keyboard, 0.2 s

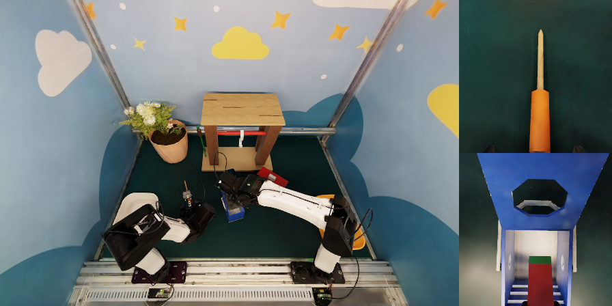R 42 735 351, -11 93 35, 95 -1 31, 16. L -171 850 380, -32 50 80, 93 2 35, 51. Camera 884, 2 77 64, 100 -2 0

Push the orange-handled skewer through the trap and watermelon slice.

R> f8 x16 L> a6 f12 w17 e1 x1
